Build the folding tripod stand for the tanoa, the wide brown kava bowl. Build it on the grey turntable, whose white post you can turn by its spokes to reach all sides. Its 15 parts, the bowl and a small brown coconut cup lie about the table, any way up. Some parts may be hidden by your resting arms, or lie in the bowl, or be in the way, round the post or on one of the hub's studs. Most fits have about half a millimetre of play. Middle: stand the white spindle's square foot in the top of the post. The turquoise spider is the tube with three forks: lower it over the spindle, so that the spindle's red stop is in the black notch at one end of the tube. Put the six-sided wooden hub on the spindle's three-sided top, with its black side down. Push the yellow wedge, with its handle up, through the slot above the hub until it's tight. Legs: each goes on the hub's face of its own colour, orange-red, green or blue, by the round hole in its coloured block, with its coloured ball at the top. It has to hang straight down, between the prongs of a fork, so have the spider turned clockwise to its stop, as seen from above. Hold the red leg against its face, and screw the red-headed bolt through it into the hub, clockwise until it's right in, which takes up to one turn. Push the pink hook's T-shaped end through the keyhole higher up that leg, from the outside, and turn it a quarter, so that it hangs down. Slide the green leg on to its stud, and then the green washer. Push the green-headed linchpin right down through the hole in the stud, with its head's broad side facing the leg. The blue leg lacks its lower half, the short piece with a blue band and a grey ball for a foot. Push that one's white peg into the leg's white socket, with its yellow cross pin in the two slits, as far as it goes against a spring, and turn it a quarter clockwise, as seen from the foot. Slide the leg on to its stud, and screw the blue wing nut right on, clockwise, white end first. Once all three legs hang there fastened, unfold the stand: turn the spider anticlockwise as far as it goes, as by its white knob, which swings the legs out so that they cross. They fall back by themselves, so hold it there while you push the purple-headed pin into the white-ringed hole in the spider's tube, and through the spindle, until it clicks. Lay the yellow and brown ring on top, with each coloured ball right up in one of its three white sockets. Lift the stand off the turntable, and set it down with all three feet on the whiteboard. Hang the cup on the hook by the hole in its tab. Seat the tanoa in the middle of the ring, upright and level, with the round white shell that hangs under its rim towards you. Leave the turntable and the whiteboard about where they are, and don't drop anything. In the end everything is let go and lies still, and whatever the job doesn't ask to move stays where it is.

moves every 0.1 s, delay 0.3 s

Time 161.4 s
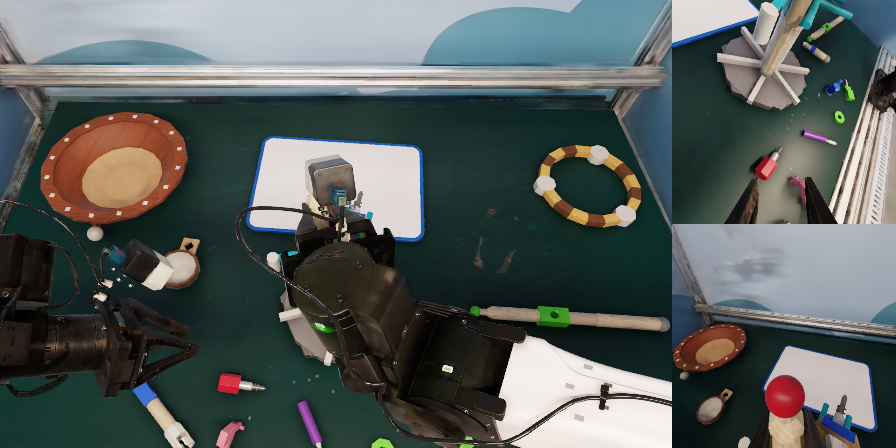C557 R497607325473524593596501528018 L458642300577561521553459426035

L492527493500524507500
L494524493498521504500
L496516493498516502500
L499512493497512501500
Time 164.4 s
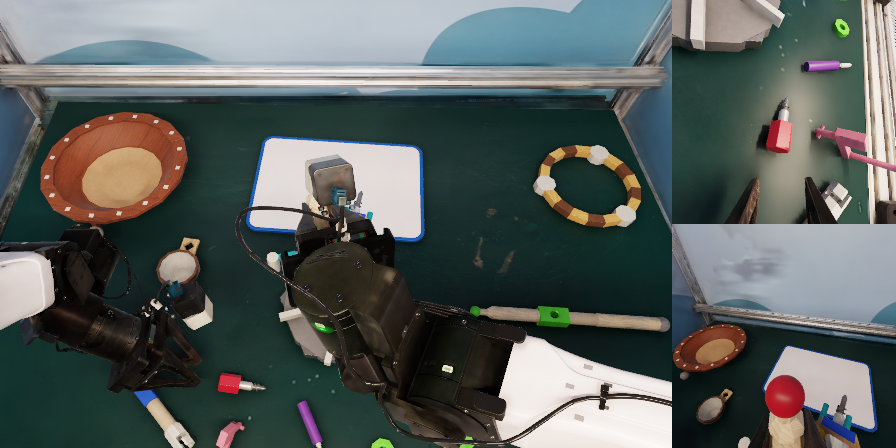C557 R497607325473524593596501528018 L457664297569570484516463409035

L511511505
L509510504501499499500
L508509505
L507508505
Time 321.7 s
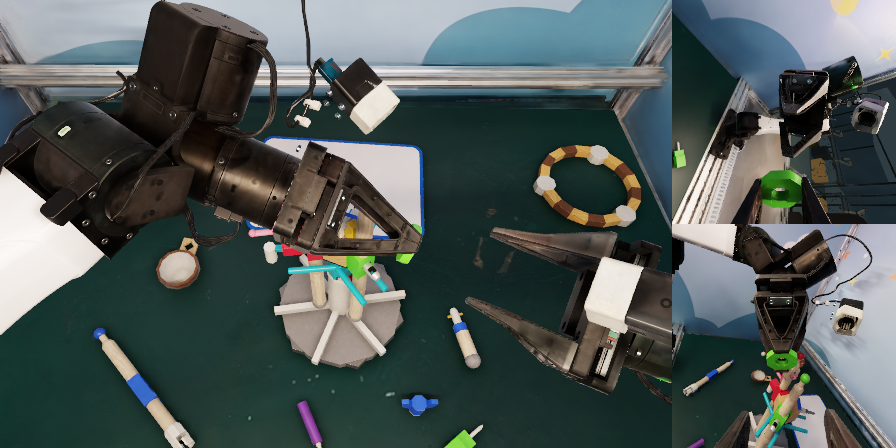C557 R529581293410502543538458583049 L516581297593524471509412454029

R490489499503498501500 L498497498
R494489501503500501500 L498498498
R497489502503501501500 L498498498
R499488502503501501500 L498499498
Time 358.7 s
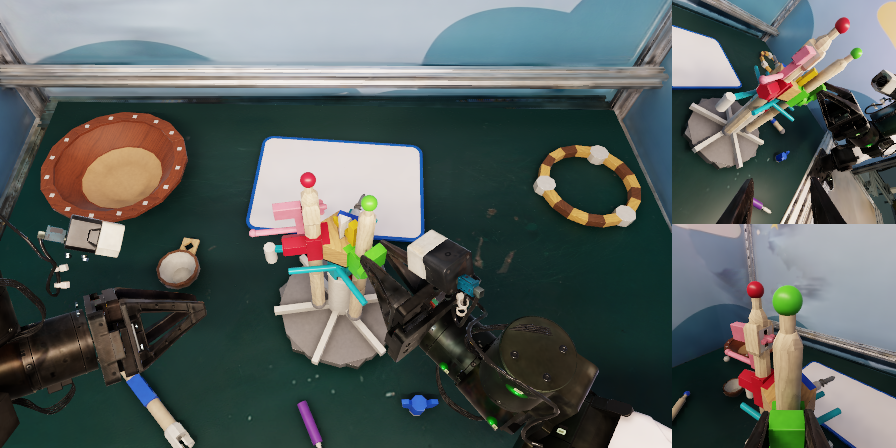C557 R512614315438500578578499562021 L466618301586525544547428449042

hold
hold
hold
hold
R500501500500500500514
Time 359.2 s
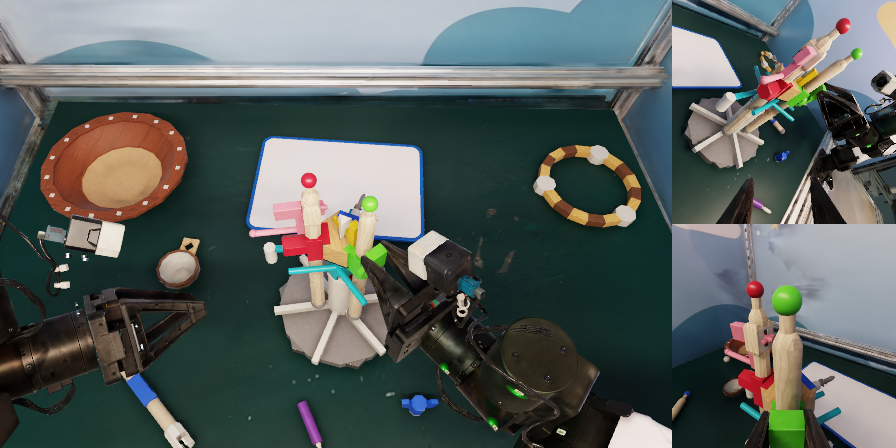C557 R512614315438499578578499562021 L466618301586525544547428449042

R500501500500500500513
R499501500500500500512
R499498500
R500496500
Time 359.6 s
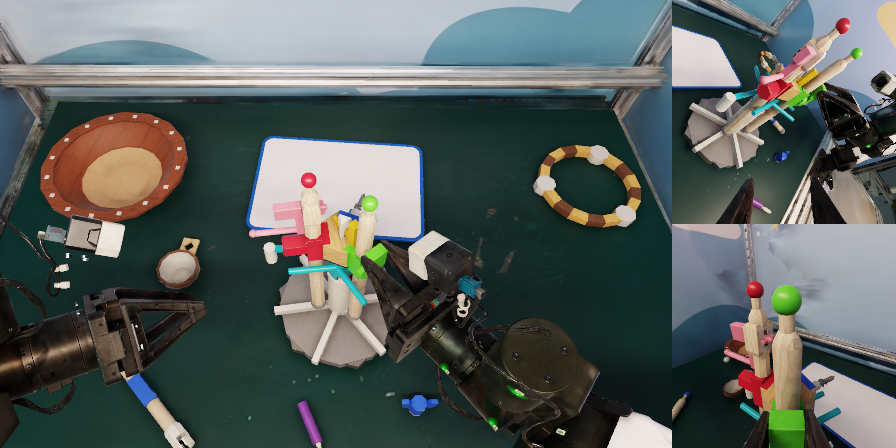C557 R512614315438499578578499562028 L466618301586525544547428449042

R500495500
R500495500
R500495500
R500495500
R500495500
R500496500
R500496500
R500497500
R500497500
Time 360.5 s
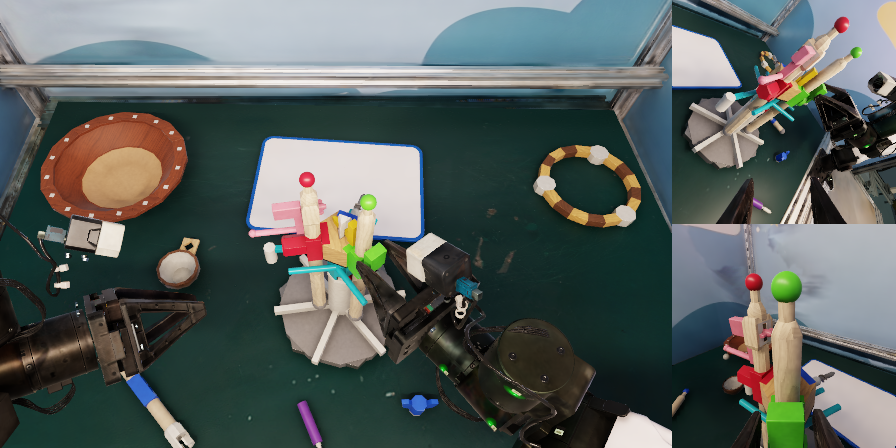C557 R512615315438500578578499562033 L466618301586525544547428449042

R500498500
R500498500
R500498500
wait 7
R503502496499500499500
R506505491498500498500
R512510484497500496500
R517519479495500494500
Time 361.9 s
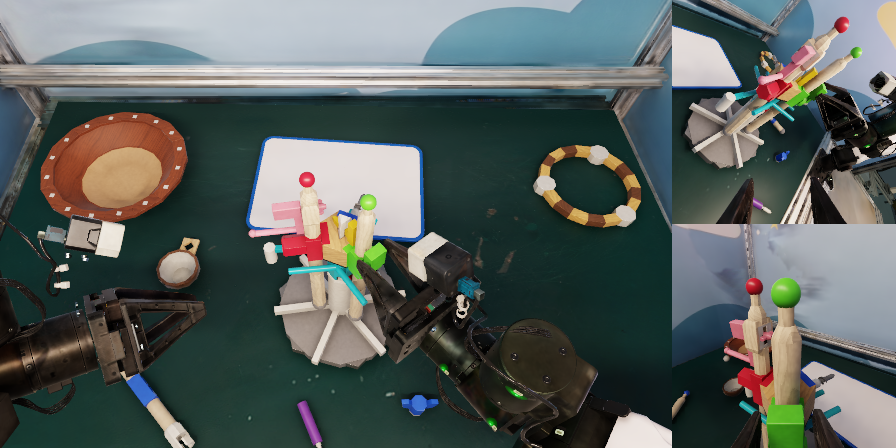C557 R512614315438499578578499562033 L466618301586525544547428449042

R517531476490499493500
R517537478486499492500
R515539482480500494500
R515541484476500495500
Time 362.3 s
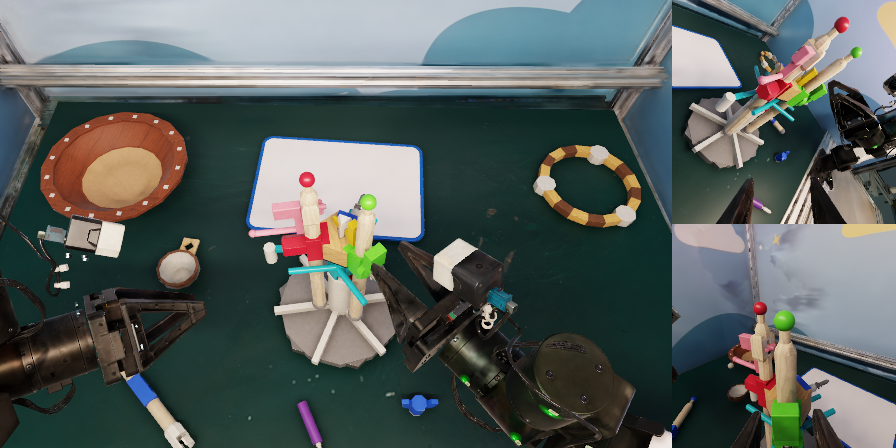C557 R516610310437495578578500563033 L466618301586525544547428449042

R514542485473501497500
R513539486471501499500
R510534488471502501500
R508530490471503503500
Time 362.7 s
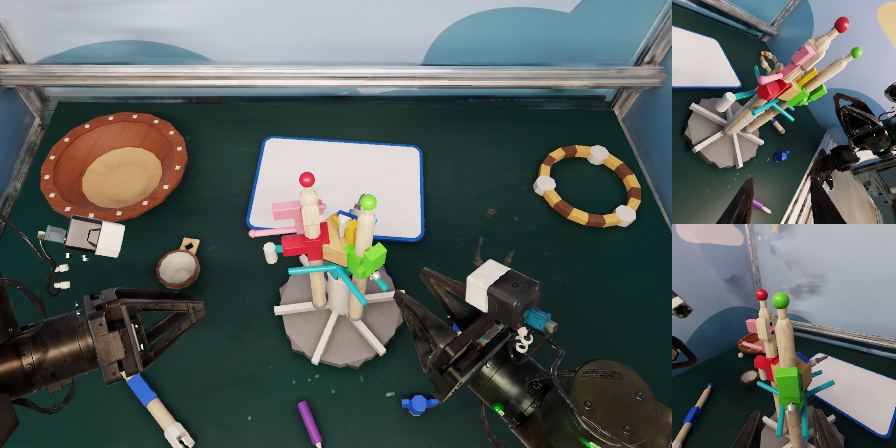C557 R521612304436503577576510564033 L466618301586525544547428449042

R505531492471503504466
R502534493470504504466
R500534495471505504486
R497534496471505504500
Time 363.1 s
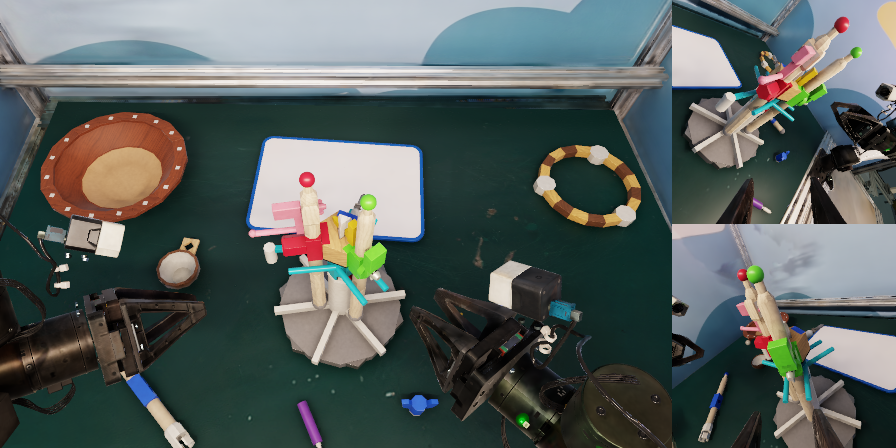C557 R525616300436516575576529558024 L466618301586525544547428449042

R493537498472506504500
R492538499472506505500
R489538501473508505500
R487537502474508505500
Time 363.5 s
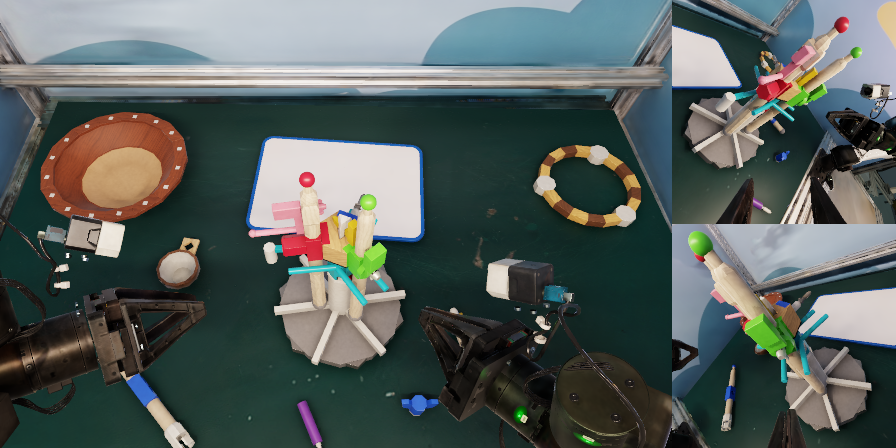C557 R525622300438531573576548544000 L466618301586525544547428449042

R484537505475510505500
R483538507475511506500
R480537509477511506500
R478536510479511506500
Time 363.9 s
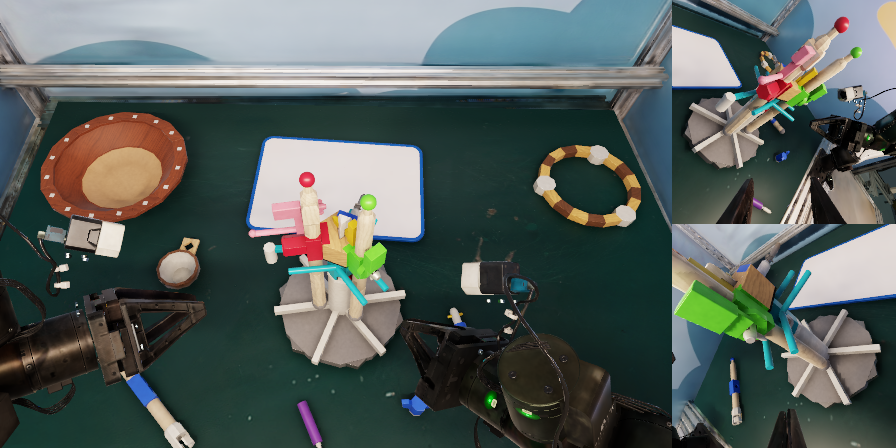C557 R521633301442546567576560524000 L466618301586525544547428449042

R478532511484510505500
R480528511488509504500
R485523508491506503500
R489519505494504502500
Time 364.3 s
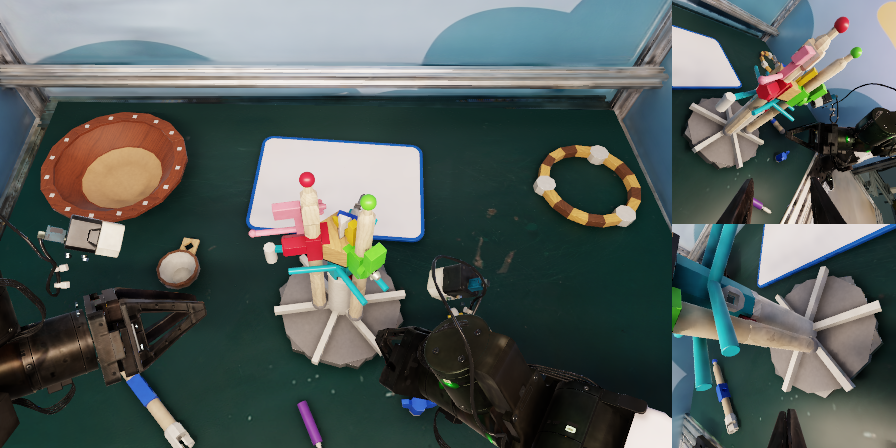C557 R515647303448562559577564501000 L466618301586525544547428449042

R492517504496502501500
R495518503497502500500
R497517502
R500515500499501498500
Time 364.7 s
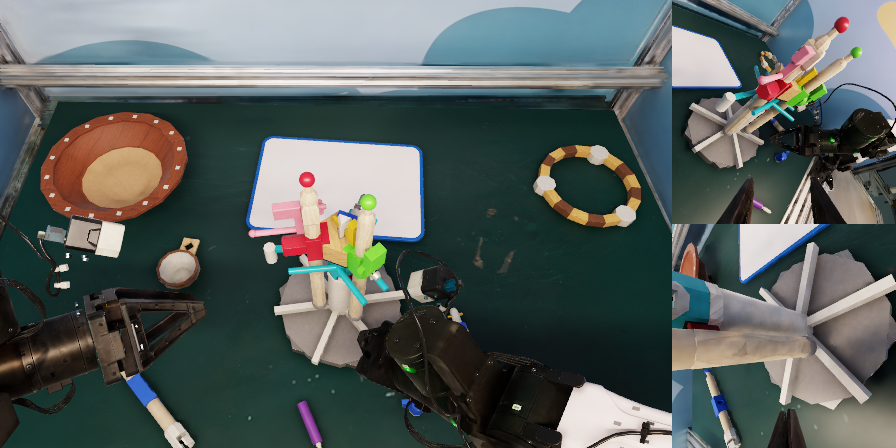C557 R511654306450566556575565490000 L466618301586525544547428449042

R502516499499500497500
R504519497498500496500
R506522496498500495500
R507524495497500495500
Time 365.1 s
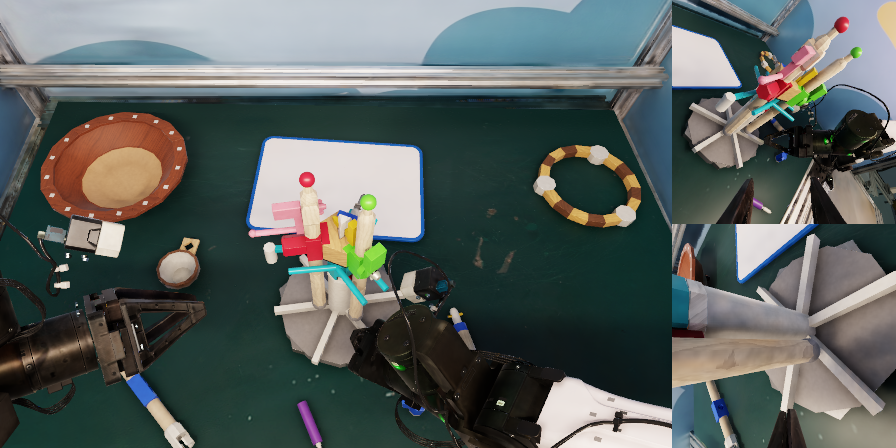C557 R509656307450566556574567488000 L466618301586525544547428449042

R508523495497500495500
R508520495497500495500
R508518494498500495500
R508517494498500495500
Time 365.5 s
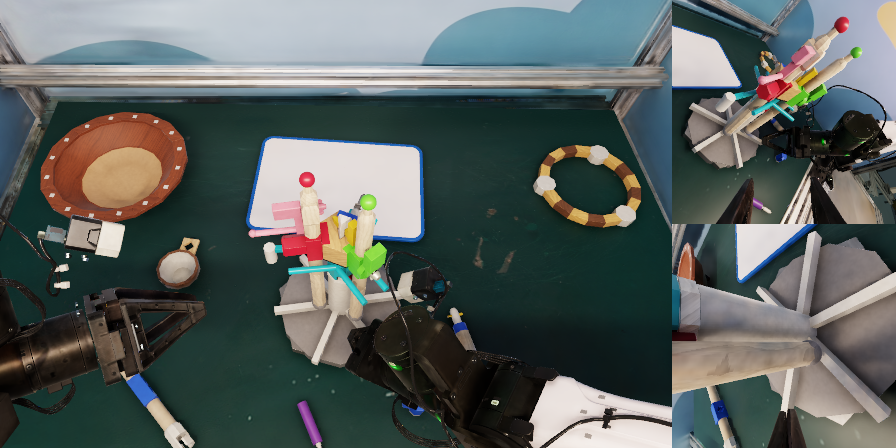C557 R508657307450565556574567488000 L466618301586525544547428449042

R508518494497500495500
R509517495497500495500
R508515496498500496500
R505510497499500497500
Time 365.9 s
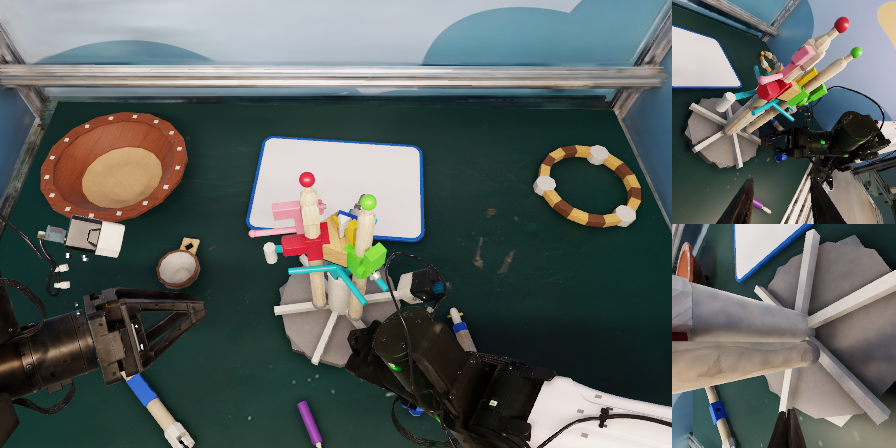C557 R508658307450566556574567488000 L466618301586525544547428449042

R502505498
hold
hold
hold
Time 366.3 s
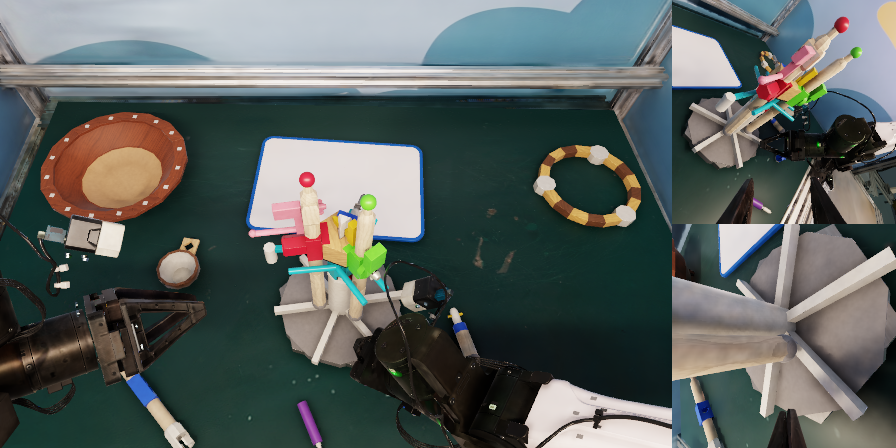C557 R510662306452569555576564487000 L466618301586525544547428449042

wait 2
R499503502
R498507503502500502500
R498512502501500501500
R500513501
R498508501
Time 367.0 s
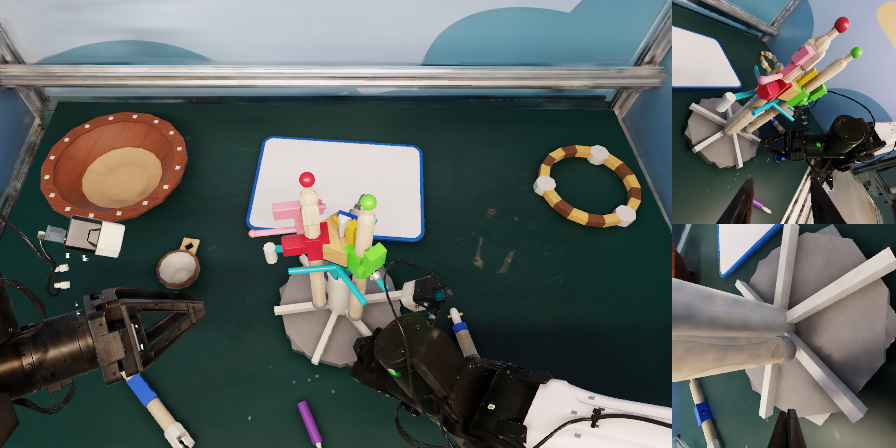C557 R510662306452568555576564487000 L466618301586525544547428449042

R498505502
R498505501
R499506501500500500500
R500507500
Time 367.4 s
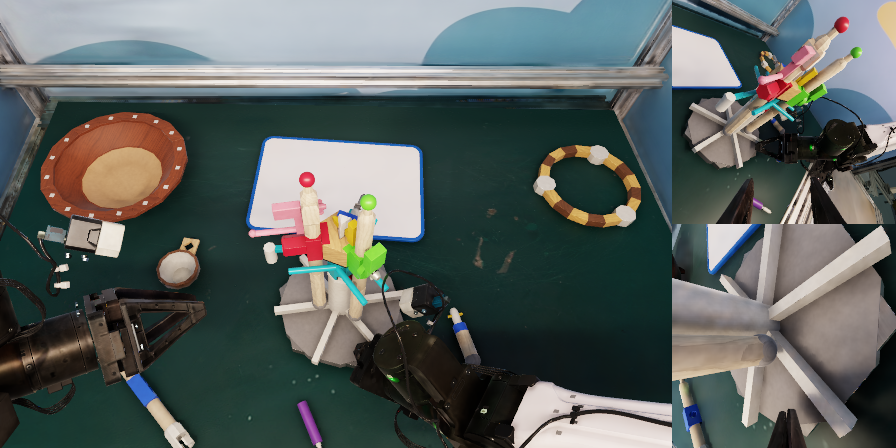C557 R510667306452569555576563487000 L466618301586525544547428449042

R500506500
R500504500
hold
hold
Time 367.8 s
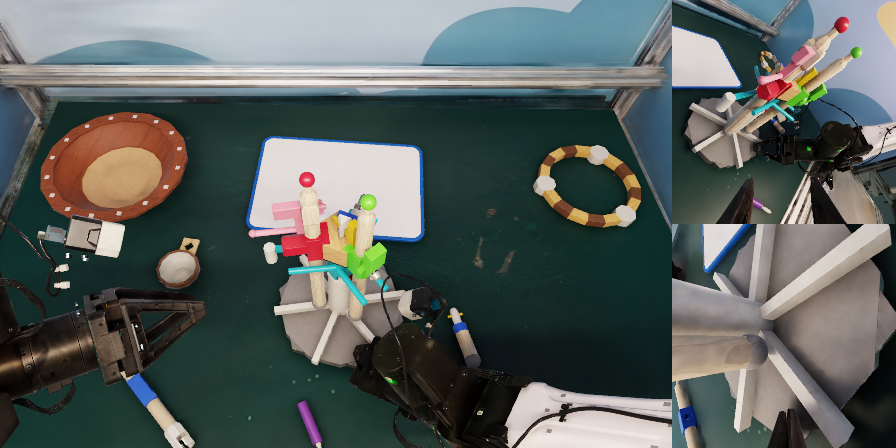C557 R510669306453569555576563487000 L466618301586525544547428449042

hold
hold
hold
R505501500500493499500
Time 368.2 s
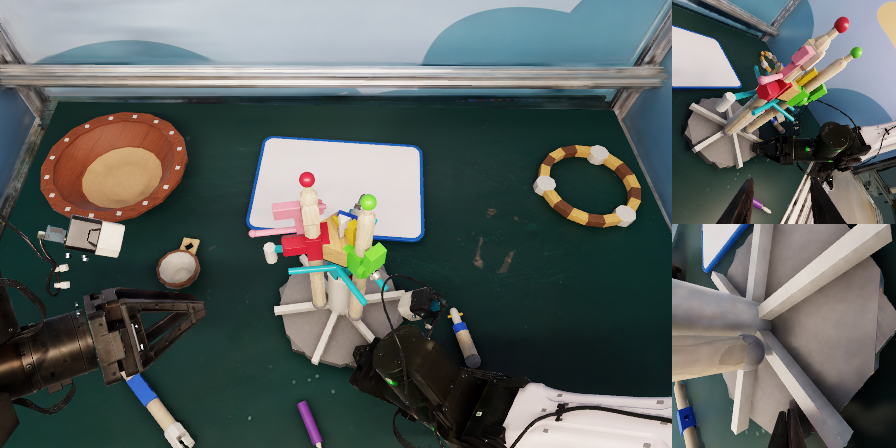C557 R510670306452568555576564487000 L466618301586525544547428449042

R509500500500486499500
R514500503500479499500
R517500503500474499500
R520501507500474498500
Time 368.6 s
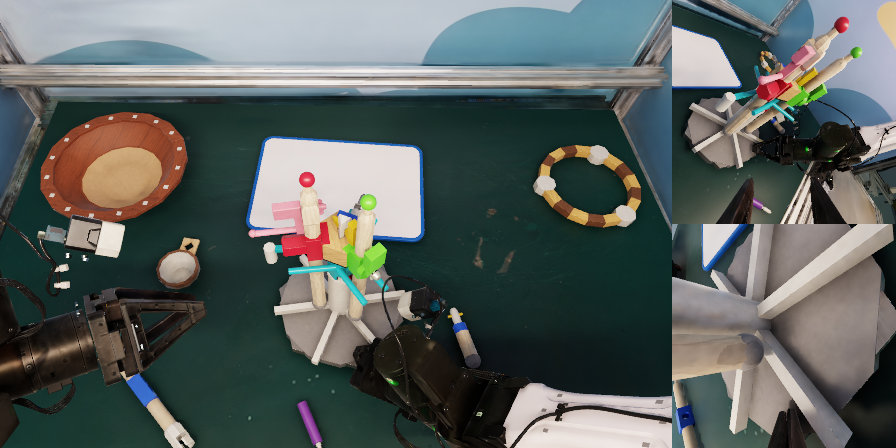C557 R511670306451568555576564489000 L466618301586525544547428449042

R524504512501476497500
R523505516500478496500
R520506518499478496500
R516508520498479496500
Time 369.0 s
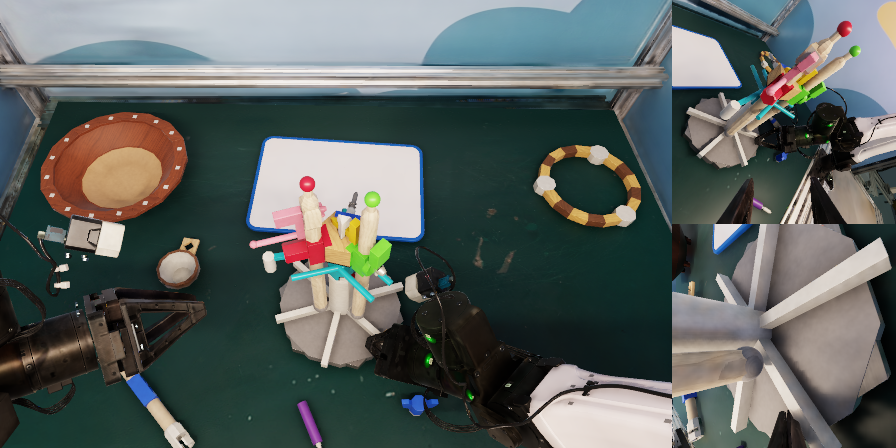C557 R515669310439567543575566505000 L466618301586525544547428449042

R514507521498479496500
R510507521498480496500
R507503523499480497500
R503503524499480497500
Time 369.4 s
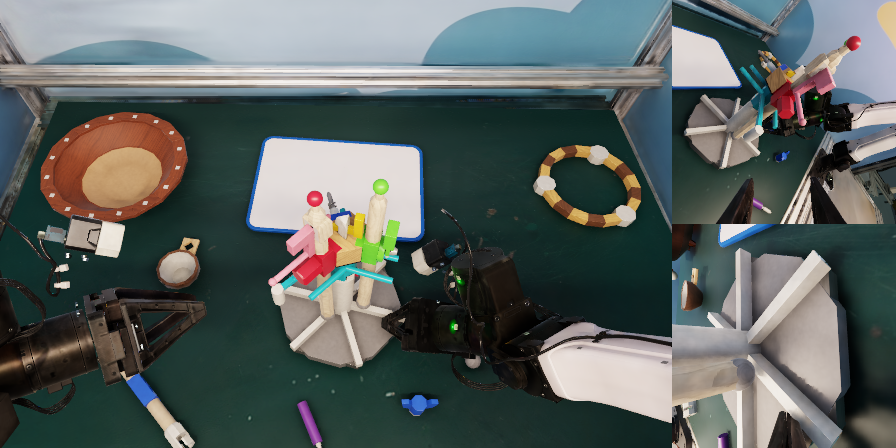C557 R521670318432567530573566519000 L466618301586525544547428449042

R501503524499480497500
R497503524500480497500
R494503522500480498500
R489502523501481498500
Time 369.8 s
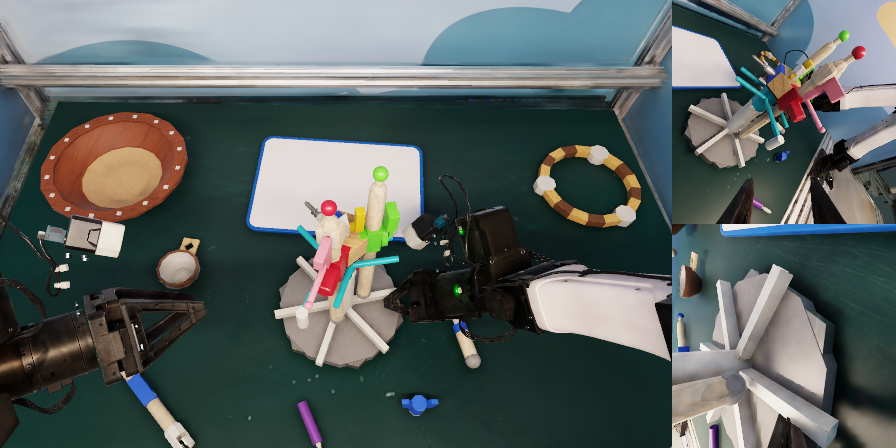C557 R521670326428567515568566532000 L466618301586525544547428449042

R485501523502481499500
R489501515502486499500
R488501513503487499500
R487501511502489499500
